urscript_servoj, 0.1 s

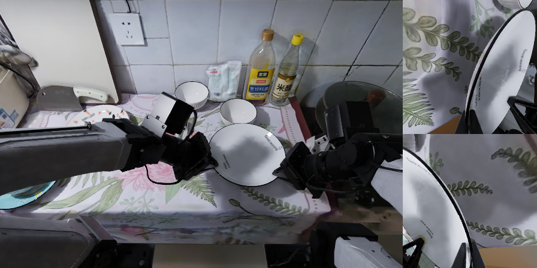R joints -3 45 29 -51 -26 44, 175 -163 81, 36 42 -83, -55 -62 -56, 8. L joints -37 72 33 -12 24 -63, 204 -10 78, 21 -66 -72, 22 -68 70, 4. Camera -88 14 544, 64 1 -77, 0 -100 -1
servoj([-0.0459, 0.7863, 0.5003, -0.8948, -0.4561, 0.7631]) # right
rq_move(235) # right
servoj([-0.6463, 1.2513, 0.5681, -0.2180, 0.4138, -1.1079]) # left
rq_move(243) # left

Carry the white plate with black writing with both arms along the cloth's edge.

servoj([-0.3111, 0.8017, 0.5112, -0.9916, -0.5238, 0.5516]) # right
rq_move(255) # right
servoj([-0.7274, 1.3930, 0.6447, -0.1364, 0.3988, -1.1491]) # left
rq_move(255) # left
